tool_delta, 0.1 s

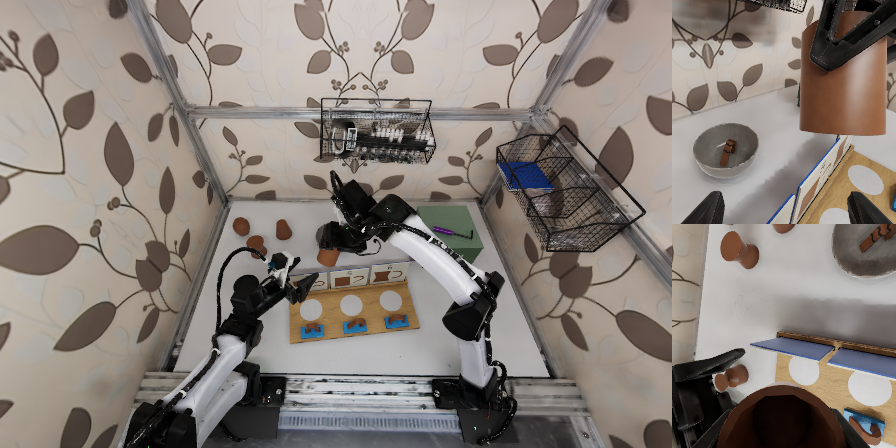R -16 619 429, -49 84 24, 87 46 19, 56. L -92 684 397, 70 10 70, 71 -10 -70, 74. Camera 898, -1 77 63, 100 1 0

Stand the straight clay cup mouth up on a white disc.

R483519479487519495493 L495502499499499500501
